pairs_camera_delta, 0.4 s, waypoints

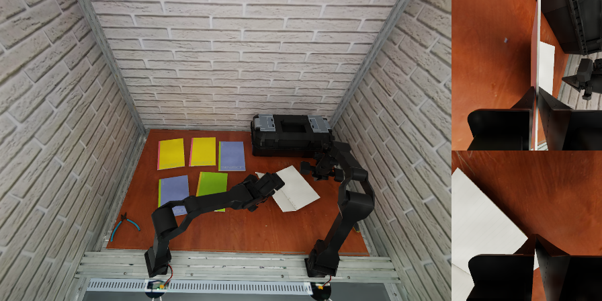R 440 141 943, 1 61 79, 96 21 -17, 0. L 188 175 836, 53 5 84, 63 -69 -36, 2. Camera 890, 1 -63 -78

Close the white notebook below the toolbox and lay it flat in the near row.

R: position x=+0 y=+0 z=+0 rotation rx=+0.0 ry=+0.0 rz=+0.0 | L: position x=-90 y=-19 z=+14 rotation rx=-0.9 ry=+0.6 rz=+4.7 grip=-1
